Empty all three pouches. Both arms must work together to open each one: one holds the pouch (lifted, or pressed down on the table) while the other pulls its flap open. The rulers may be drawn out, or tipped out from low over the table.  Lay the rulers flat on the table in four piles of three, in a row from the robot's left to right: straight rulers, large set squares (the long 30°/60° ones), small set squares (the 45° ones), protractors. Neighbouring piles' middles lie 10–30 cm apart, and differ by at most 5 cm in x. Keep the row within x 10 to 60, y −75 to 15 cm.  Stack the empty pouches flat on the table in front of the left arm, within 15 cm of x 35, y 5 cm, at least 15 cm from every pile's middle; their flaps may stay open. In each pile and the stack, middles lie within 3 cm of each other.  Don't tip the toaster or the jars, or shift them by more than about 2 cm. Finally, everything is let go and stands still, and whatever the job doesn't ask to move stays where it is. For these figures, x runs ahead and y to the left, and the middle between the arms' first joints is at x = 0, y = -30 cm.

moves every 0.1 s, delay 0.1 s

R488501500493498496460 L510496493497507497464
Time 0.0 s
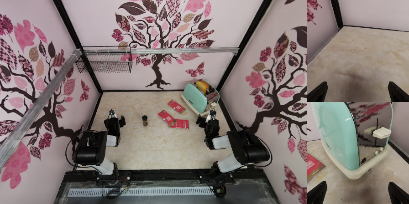C550 R595694379521527594597507476092 L424699381471533590596507528092

R477502501487495492460 L520492487494514495464
R468500502482494488467 L528488481491519493482
R467500503480494486487 L531490478489522492500
R470508499476495484493 L531500476485523492500
R473515495473496483500 L532505476483524492500
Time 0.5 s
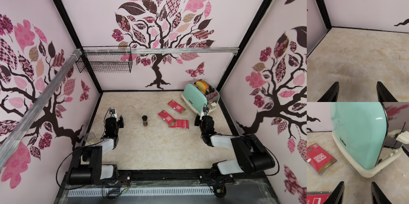C550 R584692381516536592599499484040 L430692378486536592599502514057

R475515493472496482500 L535501476484525490500
R475512493473496482500 L537494475485525489500
R474514493473494482500 L538491474486524488500
R474516491472493483500 L538490473486524487500
R474516490473491485500 L537491473486523486500
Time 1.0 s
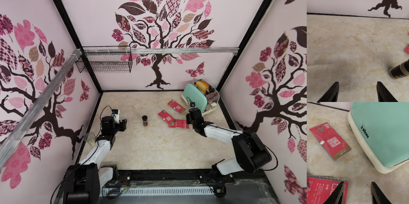C550 R567693383515560579598478499040 L444690368519551584598488485057

R474513490473490486500 L536491472486523486500
R473511490474489486500 L536488472486523485500
R470511489473487487500 L536485471486522485500
R469511488473486488500 L535483471486521484500
R469511487472486488500 L535485470486521484500
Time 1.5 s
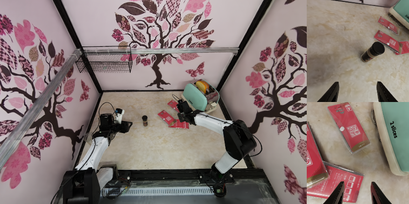C550 R553696384514578562593468520040 L456685360547558566588469465057

R467511486472487490500 L537486469485521483500
R465511485471487493500 L538486468484521483500
R464510483470487495500 L537484470484520483500
R465510482469488496500 L535483471484519484500
R478509481475491496500 L525486477488515488500
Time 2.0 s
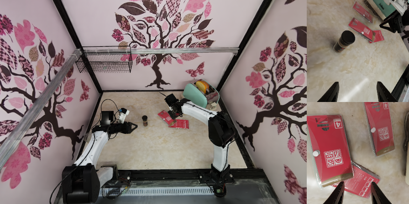C550 R536698386510591540586472543040 L467681351569558543572447456057

R482509479477492496500 L522486478489513489500
R485508478478493496500 L521486479489512489500
R482506483480493497500 L521485481490512489500
R485506483482493497500 L518486484491510490500
R492506481484494496500 L516487485492509491500
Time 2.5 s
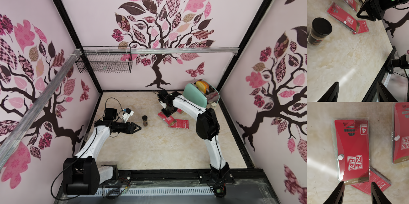C550 R526699387507597524582481553040 L474679346579555526561435455057

R497505481486495496500 L515487485493508492500
R499505484488496496500 L514487486494508492500
R498505485490496496500 L512487488495507492500
R498505487490497497500 L512487489495507493500
R497505487491497497500 L512487489495506493500
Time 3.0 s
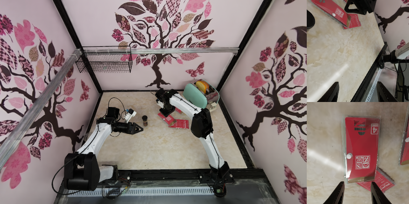C550 R522700385507599514580486559040 L478677342584552515553427457057

R497504488491497497500 L512487489495506493500
R500504488492497497500 L509489491496505494500
R501505487493497497500 L506490493497504495500
R503505487493498497500 L505490495498503495500
R503505489494498497500 L504490495499503496500
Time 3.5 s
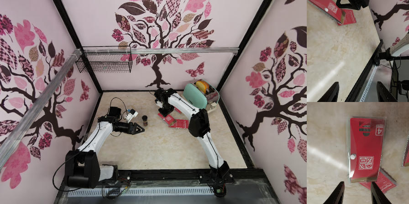C550 R520700385507599510579489560040 L480676340586550510549424458057

R503504489495498497500 L504490496499502496500
R502504490495498497500 L504491496499502496500
R502504492496498497500 L504493497499502496500
R501503494497499498500 L503495497499502497500
R501502497 L501497498
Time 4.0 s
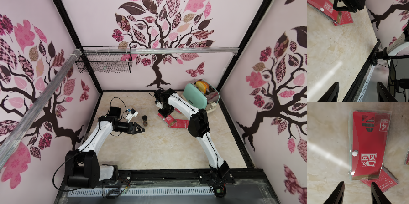C550 R520701383509599506578489562040 L481674339588547508546422458057

hold
hold
hold
hold
hold
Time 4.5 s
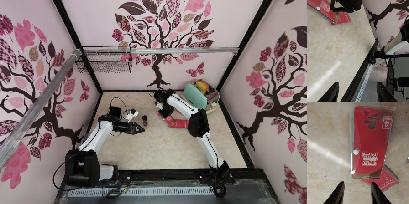C550 R521701382509599505578489562040 L481673339589546507544421457057

R499507502
R497514503
R495528505500502500500
R494541506500503500500
R494544505
R495539504
R495526504
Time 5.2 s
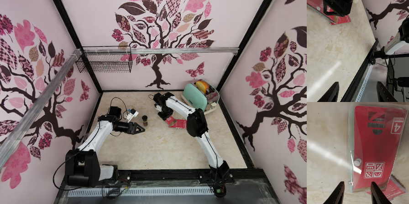C550 R520710383510599504578489562040 L481673339589546507544421457057

R495517505502502502500
R496514504
R497514502
R499513500
R500511499
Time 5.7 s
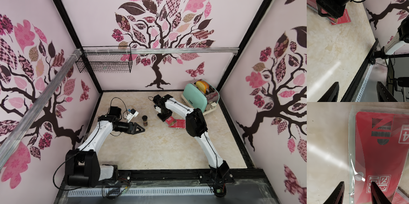C550 R519716384509599505578490561040 L481673339589546507544421457057

R500509499
R501508499
R501508498500501500494
R501508498500501499494
R501505498500501500488
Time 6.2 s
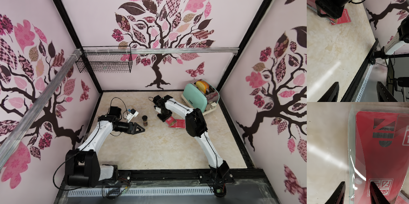C550 R519718384509599505579490561036 L481673339589546507544421457057

R500502499500501500488
R499502498499501500488
R499502498499501501488
R500502498499501501488
R501502499499500501489
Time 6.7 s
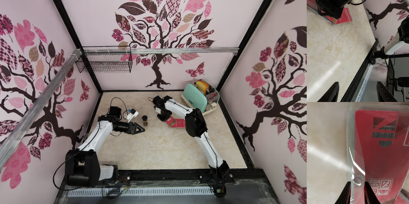C550 R519718384510599506579488560020 L481673339589546507544421457057

R500502499499500501494
R500502499498500500494
R500492499498500500494
R500481499498500500504
R500471499
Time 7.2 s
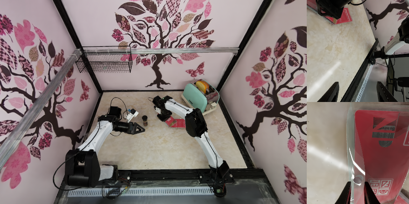C550 R519718384510599507579488560020 L481673339589546507544421457057

R502464500
R504460500
R506460499
R507472498
R508484497499500496500
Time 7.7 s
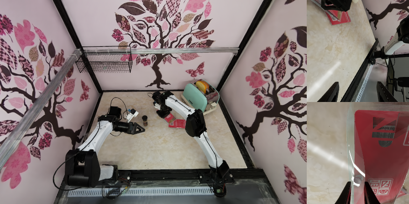C550 R516706385506600506579492560020 L481673339589546507544421457057

R509493496499500496500
R507494499500500497500
R506493501
R505493501
R505493502
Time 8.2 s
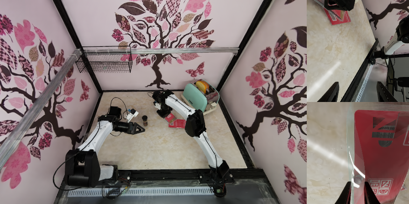C550 R517705383508600503579492560020 L481673339589546507544421457057

R503493502
R502493503
R500494503
R500495503
R500496502
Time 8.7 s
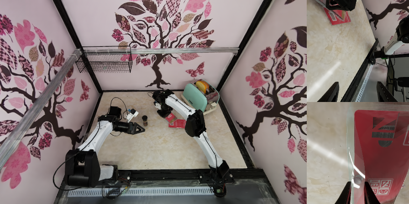C550 R518704383509600504579491560020 L481673339589546507544421457057

R500498501
hold
hold
R500495492500492501500
R501491483500484502500
R501487477500477504500
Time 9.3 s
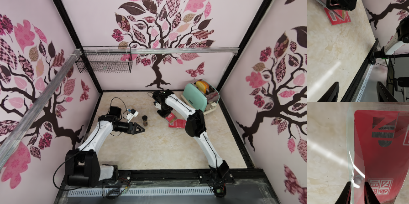C550 R519705382510599503577490563020 L481673339588546507544421457057

R496479478502473507500
R491476481503471510500
R490480480503470510500
R491485476502470509500
R492486473501470508500
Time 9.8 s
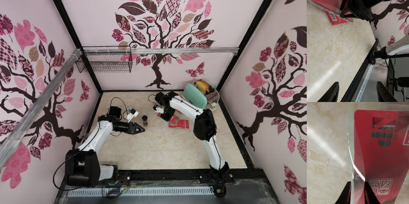C550 R521699372506600505555493583020 L481673339588546507544421457057

R491485473502470508500
R491484473502470508500
R493484474502470508500
R493485474502470508500
R494487474502470508500
